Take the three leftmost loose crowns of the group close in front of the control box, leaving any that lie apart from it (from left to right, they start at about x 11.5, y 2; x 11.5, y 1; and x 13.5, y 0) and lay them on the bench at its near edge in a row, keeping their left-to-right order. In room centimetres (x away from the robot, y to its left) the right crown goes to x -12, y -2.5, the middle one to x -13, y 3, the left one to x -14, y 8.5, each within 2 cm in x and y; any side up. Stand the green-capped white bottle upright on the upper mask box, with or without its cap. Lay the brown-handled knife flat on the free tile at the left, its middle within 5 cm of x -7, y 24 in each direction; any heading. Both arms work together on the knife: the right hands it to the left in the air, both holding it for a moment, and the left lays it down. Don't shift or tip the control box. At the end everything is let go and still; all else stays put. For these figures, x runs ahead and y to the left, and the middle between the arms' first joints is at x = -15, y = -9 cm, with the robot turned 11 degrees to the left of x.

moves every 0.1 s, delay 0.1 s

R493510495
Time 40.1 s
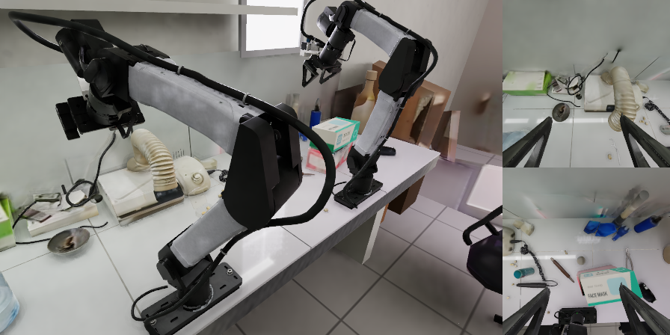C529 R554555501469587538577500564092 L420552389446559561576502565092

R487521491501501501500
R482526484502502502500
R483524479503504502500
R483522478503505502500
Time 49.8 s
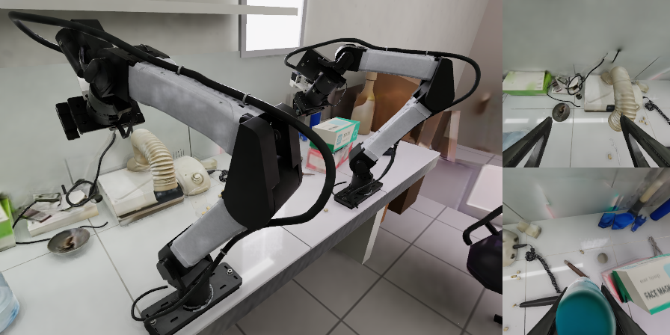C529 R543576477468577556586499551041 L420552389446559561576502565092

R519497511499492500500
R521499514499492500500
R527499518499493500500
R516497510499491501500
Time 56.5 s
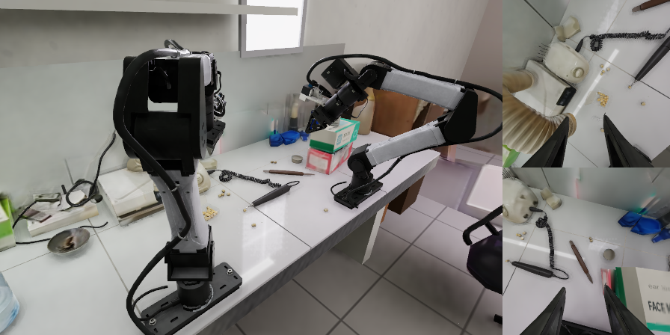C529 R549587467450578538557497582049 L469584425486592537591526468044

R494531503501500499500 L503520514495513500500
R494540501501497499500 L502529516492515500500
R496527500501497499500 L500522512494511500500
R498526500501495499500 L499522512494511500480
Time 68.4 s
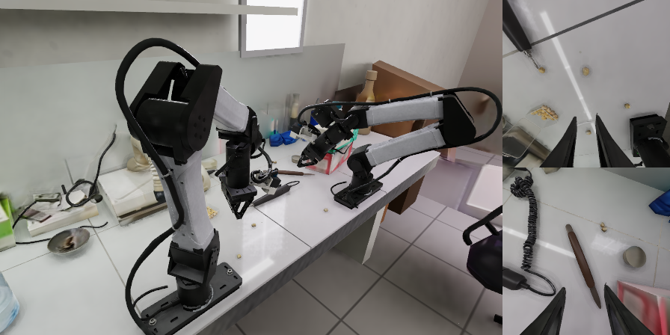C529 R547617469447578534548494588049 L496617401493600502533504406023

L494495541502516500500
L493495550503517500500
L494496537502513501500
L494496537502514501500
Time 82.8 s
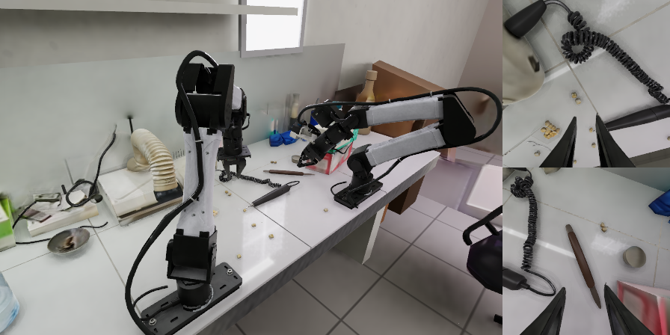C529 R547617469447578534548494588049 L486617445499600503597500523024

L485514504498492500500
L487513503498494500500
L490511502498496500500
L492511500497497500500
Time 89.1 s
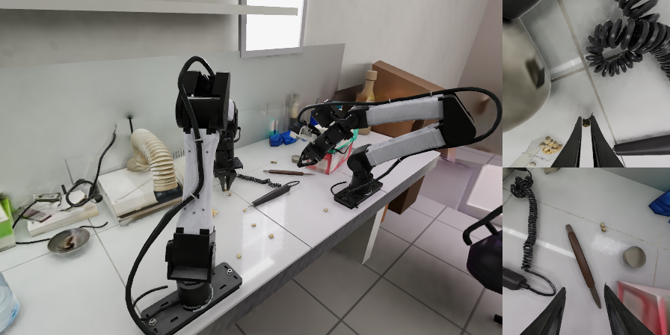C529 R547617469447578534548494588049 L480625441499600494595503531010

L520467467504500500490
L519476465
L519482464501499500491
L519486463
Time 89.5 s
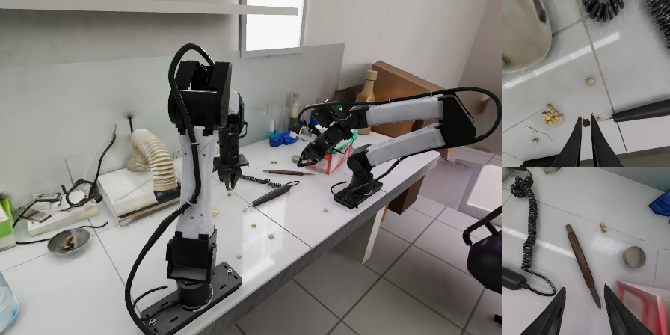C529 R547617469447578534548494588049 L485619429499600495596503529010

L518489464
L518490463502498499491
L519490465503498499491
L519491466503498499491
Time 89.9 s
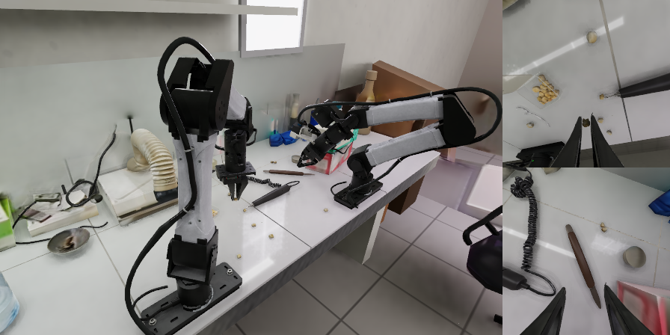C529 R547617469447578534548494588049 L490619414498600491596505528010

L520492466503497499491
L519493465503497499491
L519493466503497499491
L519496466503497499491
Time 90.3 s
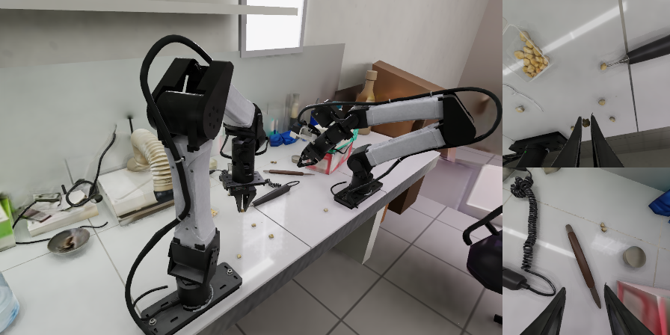C529 R547617469447578534548494588049 L496619401497600491596505527010

L519499465502496499491
L517502466502496499491
L514507474503496498491
L511511483503496498491
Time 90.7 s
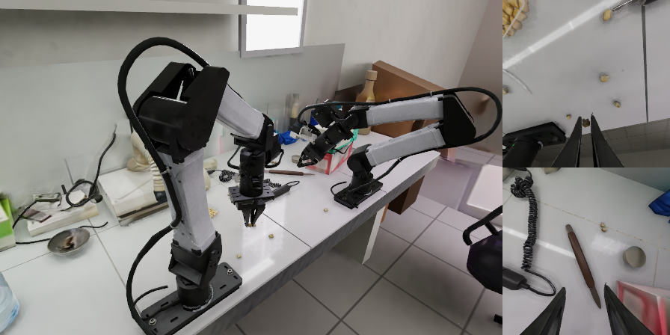C529 R547617469447578534548494588049 L501621389497600491596506527010

L509512487502496498491
L507510489502497499491
L507507491502497499491
L506505495502498499491
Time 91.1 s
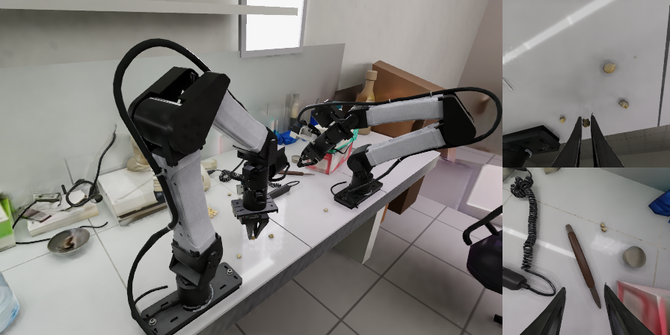C529 R547617469447578534548494588049 L502627385496600491596506528010

L505504498502498498491
L504504499
L503505498
L504505498
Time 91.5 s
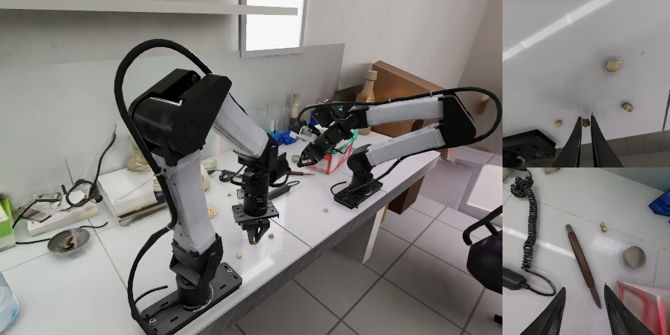C529 R547617469447578534548494588049 L503629385498600492595504530010

L504505498
L503503498
L503500499
L503499500
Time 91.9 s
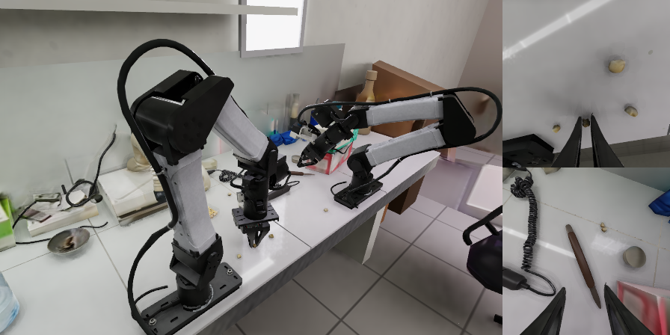C529 R547617469447578534548494588049 L503630384498600492595505530010

L504498500
L504498500
L504498500
L503498500
L502498501
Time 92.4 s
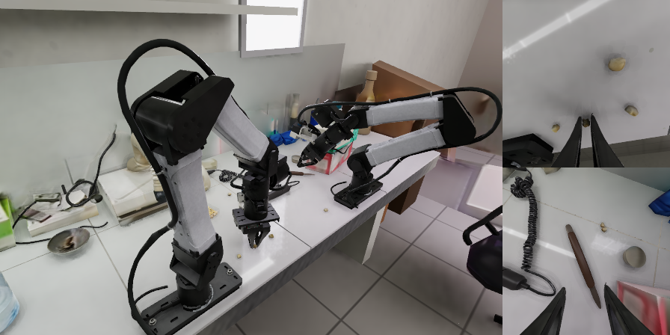C529 R547617469447578534548494588049 L503631384498600492595505530010

L502498501
L502498502
L501498502
L501498502
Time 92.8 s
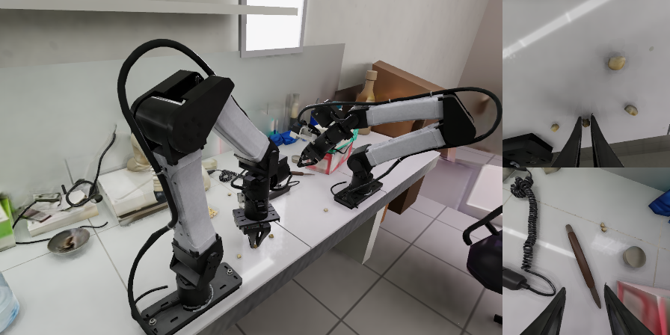C529 R547617469447578534548494588049 L503630384498600492595504530010

L501498502
L501498502
L501498502
L501498502
L501499502
hold
hold
hold
L501499501500500500504
L501499501500500500490
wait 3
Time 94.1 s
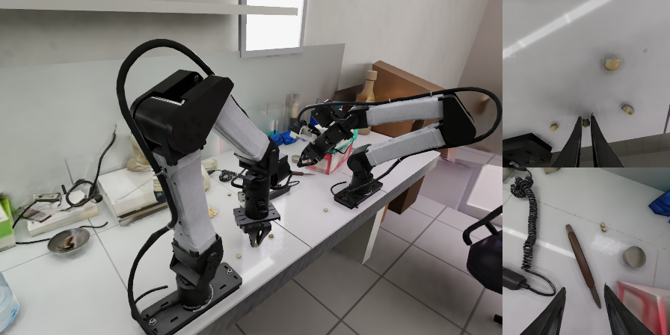C529 R547617469447578534548494588049 L504630384498600493595504530010

L500500499500500500504
L499501499500500500515
L499501499500500500514
L499501499500500500509
L499500499
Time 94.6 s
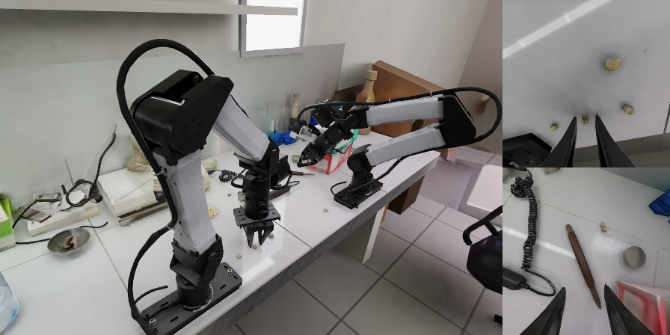C529 R547617469447578534548494588049 L504630384498600493595504530023

L499490499
L500480499
R497509502 L500468504501499500514
R496516504 L500465508502498499514
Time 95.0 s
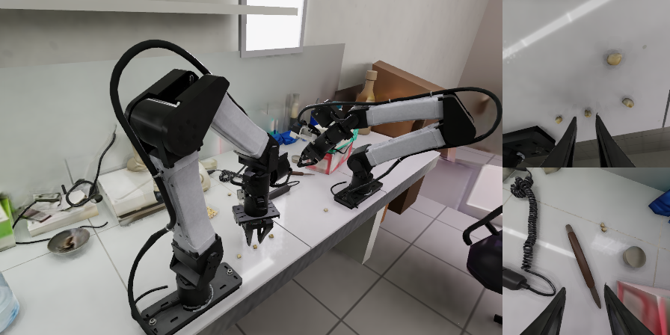C529 R545616469446577535548494588049 L503625383498600492595505530031

R499523502499500499500 L499469508502498499507
R503528499497500497500 L497476509502495499500
R502524499498499498500 L494481510501492500500
R502522498498499498500 L493483509501491500500
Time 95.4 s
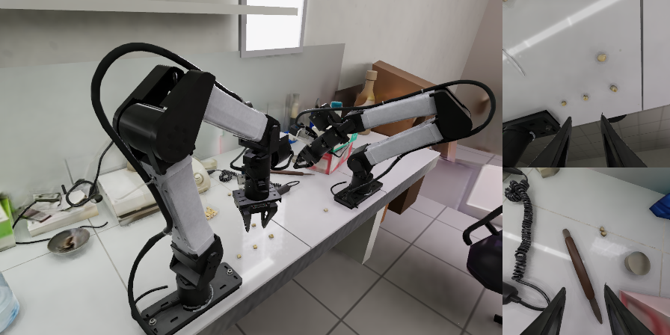C529 R543621472445576536549494587049 L503616385499600493595504532037

R503520497498499497500 L493486508501491500500
R504517497498499497500 L495489507501492500500
R504516497498499498500 L495491506501493500500
R504516497 L494492506500493501500
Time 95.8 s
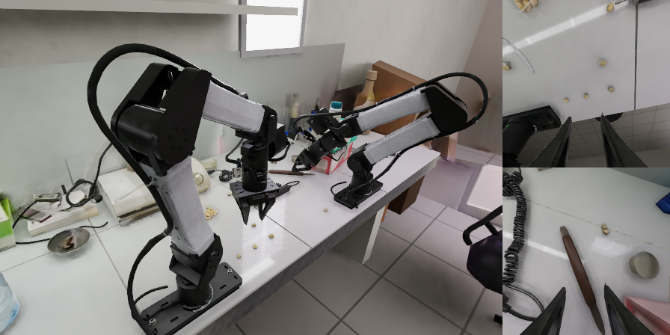C529 R543624472445576535549495587049 L502612387499600493592503538037

R504517496 L494491506500493501500
R504517496498499497500 L494491507501493501500
R504516496499499497500 L494493507501493501500
R504513496 L494495505501494501500
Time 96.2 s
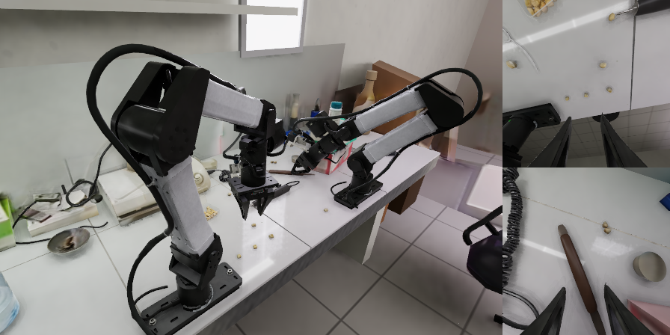C529 R542627472445576535549495587049 L501610388500600493590503542037

R505511496 L495497504500495501500
R505509496 L495498503500496501500
R505508495 L496498503500497501500
R505508495 L496498503
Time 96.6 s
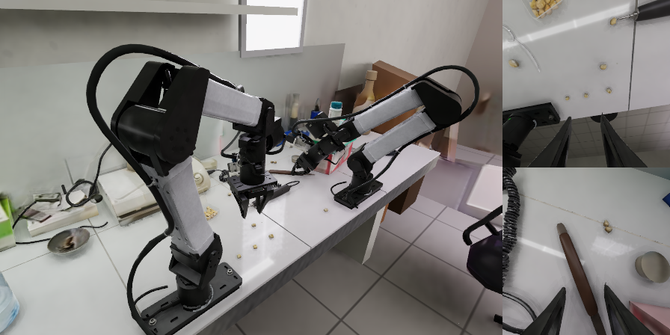C529 R542628472446576535549495587049 L501609388500600494590503544037

R505509495 L496498503
R504507497 L497499502
R502503498 L498500501
R500501499
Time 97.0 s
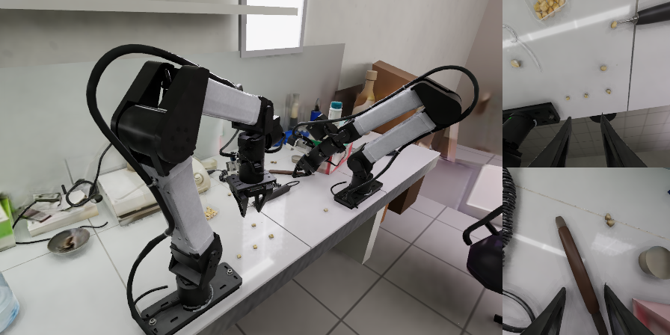C529 R544630471447577534549495587049 L500609389500600494589503546037

hold
hold
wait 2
R500500500500500500488
R500500500500500500488
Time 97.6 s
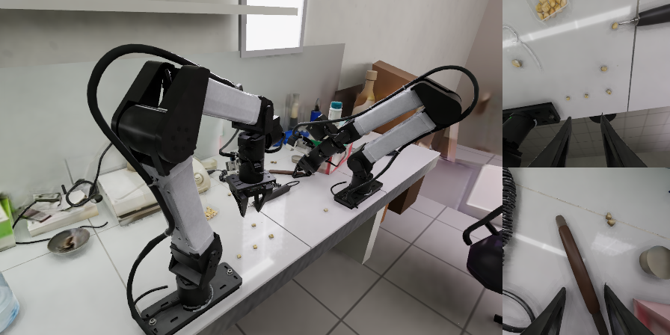C529 R544630471447577534548495587043 L500609389499600494589504546037

R500500500500500500483
R500500500500500500489
R500500500500500500476
R500500500499500500481
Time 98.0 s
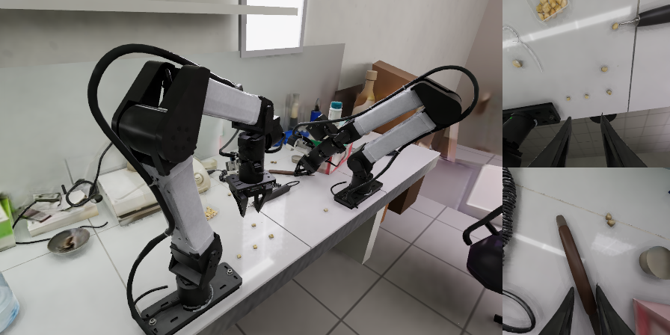C529 R543630471447577534548495587018 L500609389499600494589504546037

R500501500499500500491
R500500500500500500491
R499487497499500500491 L497498513500496499500
R498475496 L495495526501491498500
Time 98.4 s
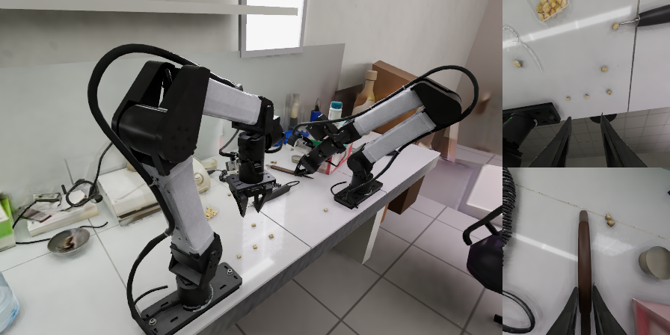C529 R544630471448578534548494587018 L499609390499600494588504548037

R491464489500499501490 L493493537501488497500
R481457486502499504490 L494492539501488496500
R476451487503500507490 L495492540500487495500
R482460496503504507490 L499495525500492495500
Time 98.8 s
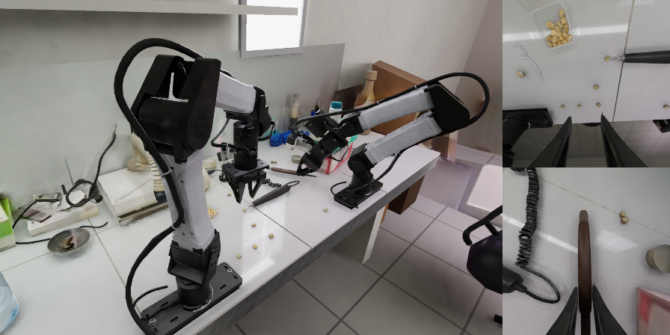C529 R543623463449582527540495592018 L495606403501600496579502561037

R481466493502505507490 L499495524499492494500
R478469486502504505490 L499494528499490494500
R473465479501503506490 L497493538500487494500
R479470489501506506490 L500496525499490495500
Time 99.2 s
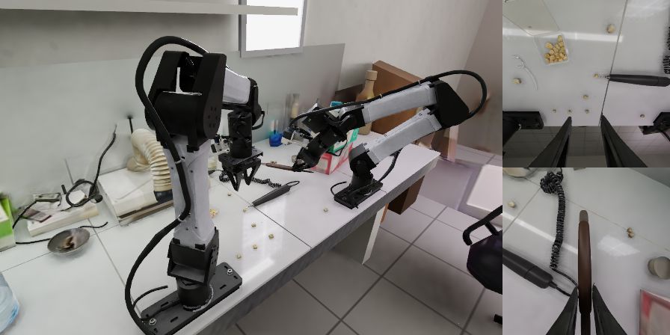C529 R538616456446580525536494593018 L493604414504600497572499570037

R478476489501507506490 L500495525499490494500
R475480485501506505490 L500493529499488494500
R468479477501504506490 L498493539500486493500
R474480486500506507490 L500496526500489494500
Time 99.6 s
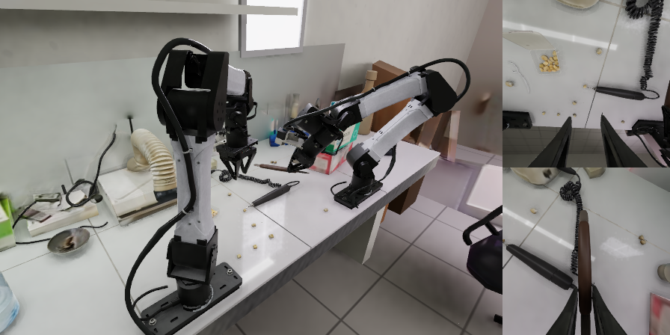C529 R532615448448581525534493594018 L490601425508600498562497578037

R473479486500506507490 L503498526500489494500
R471478485500506507490 L506497527499489494500
R469479481500504507490 L506498531499489494500
R473480484500504507490 L505500525499489495500
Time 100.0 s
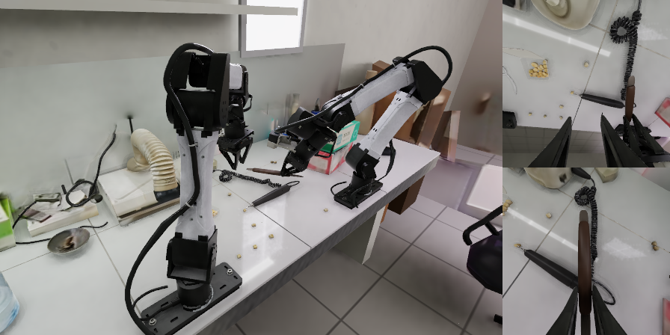C529 R526614441448581525533493594018 L490600434511599500552495585037

R478481490500504507490 L505500516499492495500
R480482492500504507490 L506499513499494495500
R480482493500504507490 L507500512499494495500
R481482493500504507490 L507502512499495496500
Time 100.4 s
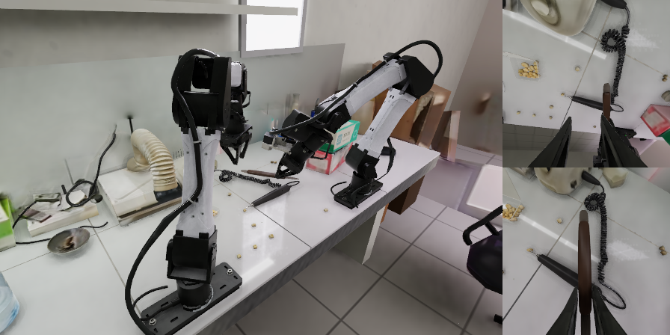C529 R523613438447581525533493594018 L490599440513599501546493589037

R482482494499504507490 L507503509499496496500
R482482494499503507490 L506502508499496496500
R482483494499503506490 L506501508499496496500
R483483494500503506490 L506502508499496496500
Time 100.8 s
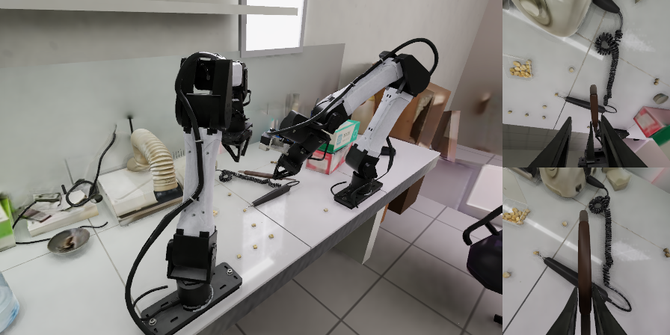C529 R521613435447581524533494594018 L490599443514599502542492591037

R483483494500503506490 L506503507499497496500
R485483497500503506490 L506503503498498497500
R487484499500503506490 L505502501498499497500
R488484500500503506490 L505502500499499497500
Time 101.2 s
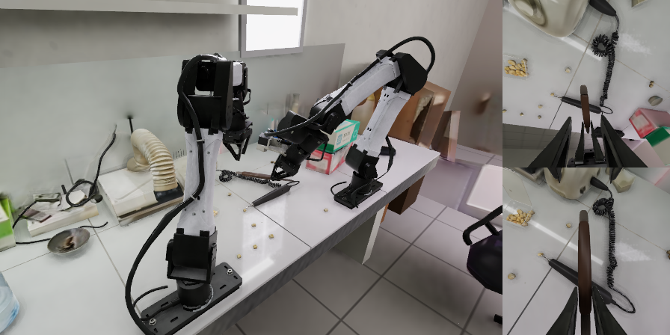C529 R519613434447581524533493594018 L491599445514599502539492592037

R488484500500503506490 L505503500499500497500
R488484500500503506490 L505503499499500497500
R488484500500503506490 L505503499499500497500
R491488500500503505490 L505503499
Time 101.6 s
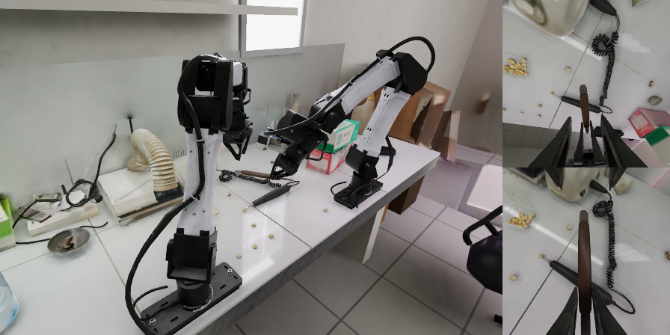C529 R518611434445580525534494594018 L491599445515599502539492592037

R495493500500502503490 L503503499
R498497500 L502503499
R499498500 L501503499
hold
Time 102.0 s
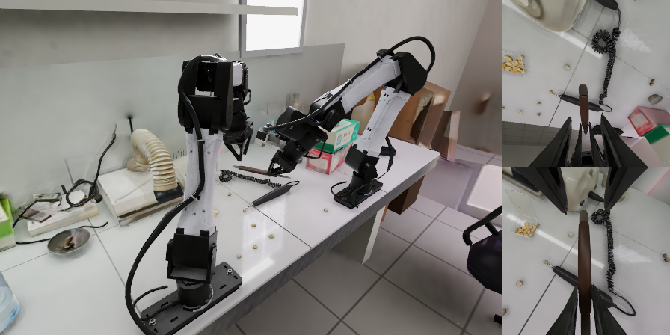C529 R516609434443578526536495593018 L492600445517599501539492592037

hold
hold
hold
hold
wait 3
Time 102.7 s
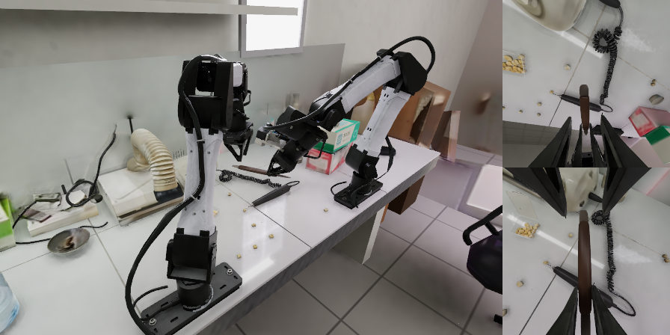C529 R516609434443578526536495593018 L492600444517599501539493592037

hold
L504507500497500501500
L507513500495500501500
L508514501495500501500
L507510502496501500500
L507504502498501500500
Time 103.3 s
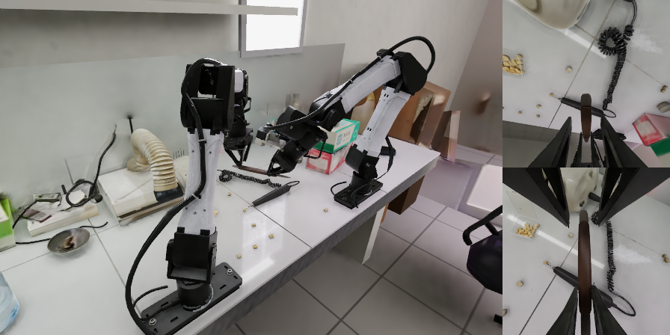C529 R516609434443578526536495593018 L492606444516598494537499593037

L507503502499501500500
L506503502499501500500
L506500502
L506501502499502500500
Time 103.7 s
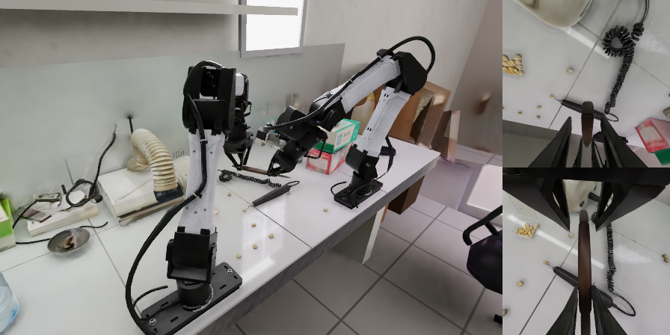C529 R516609434443578526536495593018 L492609444516598492537502593037

L506502502
L506503502499502500500
L506501502
L506499502
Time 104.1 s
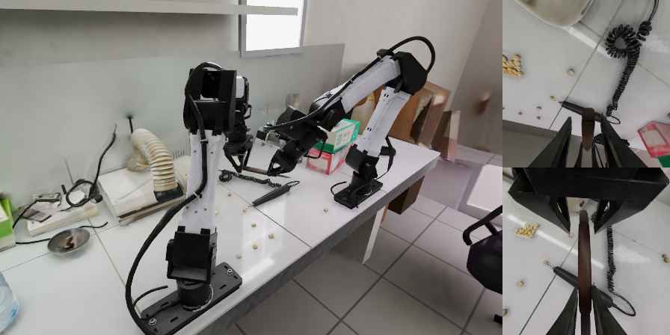C529 R516609434443578526536495593018 L492611444516598489537504593037

L506496502
L506495502
L506495502
L506495502
L506495503
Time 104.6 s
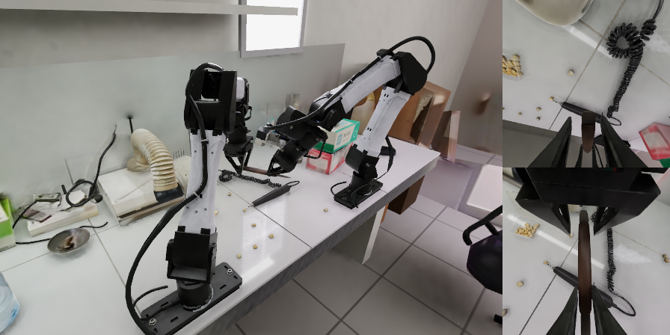C529 R516609434443578526536495593018 L493611444516598489537504593037

L504496502
L502499501
hold
hold
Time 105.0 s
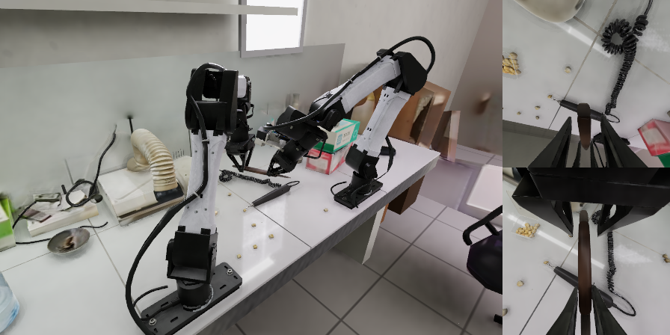C529 R516609434443578526536495593018 L493610444516598490538503592037

L500501499500500500470
L499500498500500500470
L499500498500500500486
L500500498500500500491
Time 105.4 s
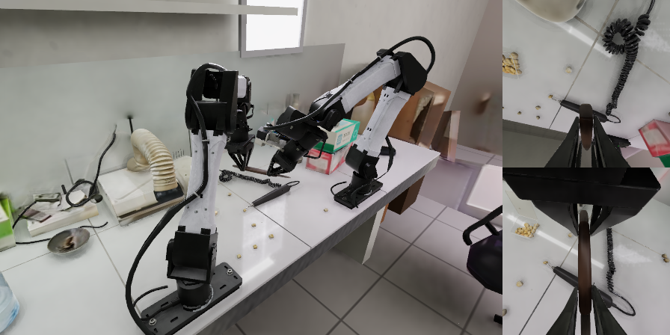C529 R516609434443578526536495593018 L493610444516598490538504592018

L500501498500500500491
L500501499500500500491
L500500498
L499500499
L500500498
L500500498
L499500498
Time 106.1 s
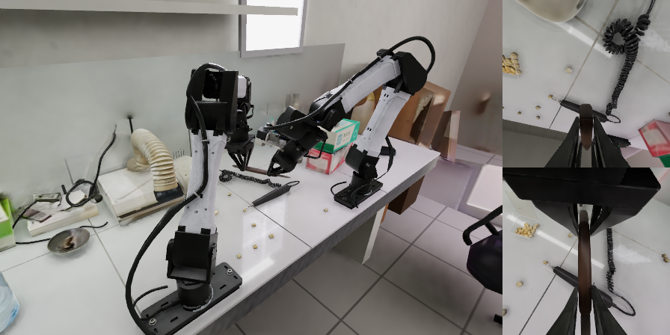C529 R517609434443578526536495593018 L493610444516598489538504592018

L499500498
hold
hold
R499499501
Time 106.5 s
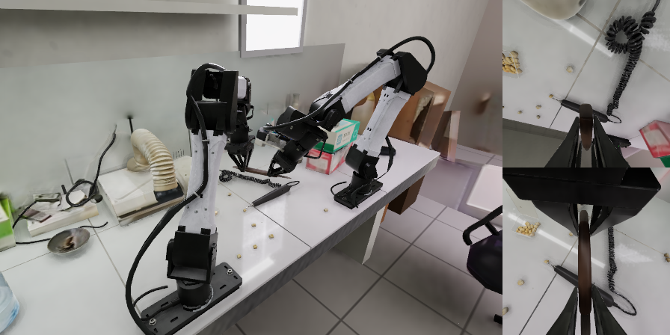C529 R517609434443579525535496593018 L494611443516598489538505592018

R499499502
R499499502
R499499502
R499499502 L500498500
R499499502
R499499502
R499499502
R499499502
R499499502
R499500502
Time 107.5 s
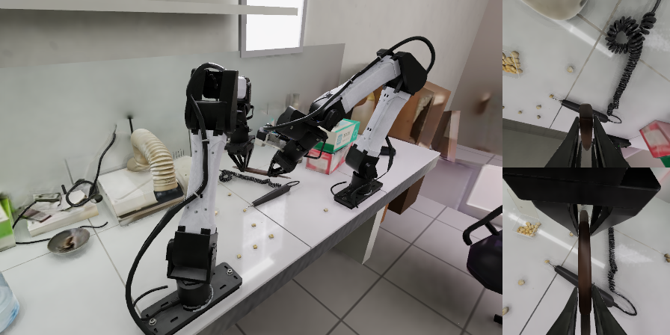C529 R517609434443578525535496593018 L493610443516598489538504592018

hold
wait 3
R500500500500500500529
R500500500500500500529
R502502499500500499518
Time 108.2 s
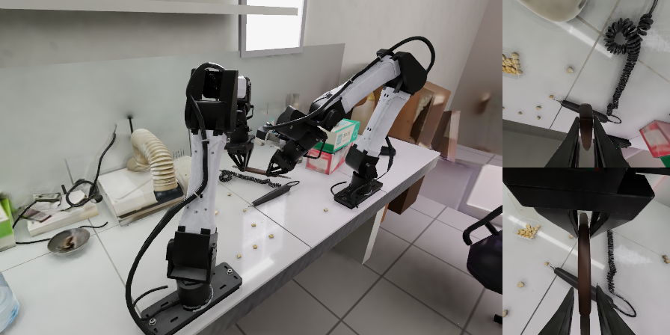C529 R516608434442577527537495593045 L493610444515598489539504592018

R503504498
R513494494
R523484491498499498500
R528474496497499501500
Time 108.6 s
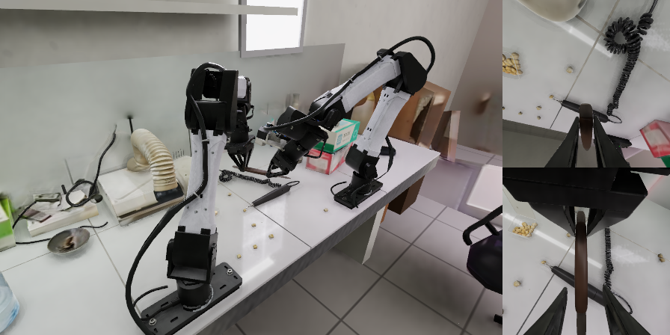C529 R520608434446579528534491593045 L493610444515598489539504592018

R526467505496501504500
R528468512497502504500
R518480507497501503500
R516483513498501502500 L499500492
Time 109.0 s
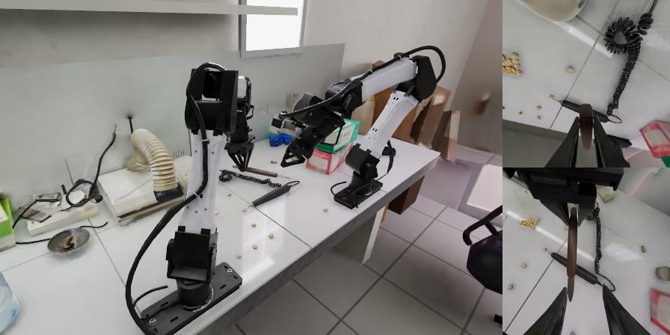C529 R529597436442577526535494594045 L493610444515598489539504592018

R520485520 L499500484
R525482526 L499498476
R517485516497498501500 L500494483
R515489511498496500500 L499494477
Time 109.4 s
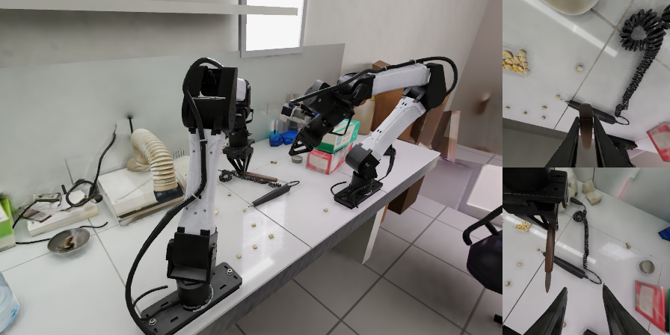C529 R535591445442576529539495592045 L493611437515598488539505592018

R516492510498496498500 L499497469
R517492513498496498500 L498498458500498500490
R511493506498496499500 L499496472
R506497499498495499500 L499497472
